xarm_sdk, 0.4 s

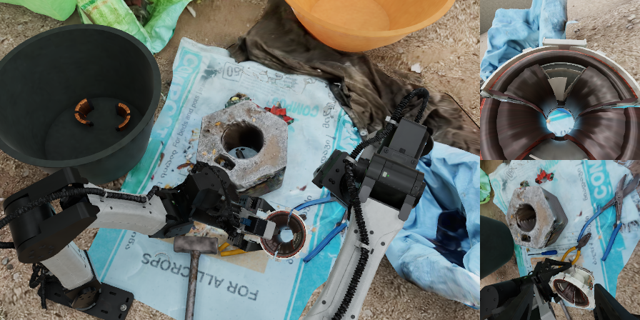R 276 -197 286, 38 38 -84, -18 -86 -47, 61. L 220 -124 123, 11 -94 -33, -94 1 -35, 61. Camera -134 -162 1051, 46 15 -87, 32 -95 0
right.set_servo_cartesian([276.4, -197.4, 286.3, -150.6, -14.9, -20.2])
right.set_gripper_position(551)
left.set_servo_cartesian([219.8, -124.3, 122.7, -133.5, -61.2, -133.5])
left.set_gripper_position(548)

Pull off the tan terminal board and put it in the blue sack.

right.set_servo_cartesian([258.2, -122.1, 291.7, -134.7, 11.6, -25.1])
right.set_gripper_position(541)
left.set_servo_cartesian([224.1, -32.5, 198.4, -86.7, -49.6, -171.7])
left.set_gripper_position(175)
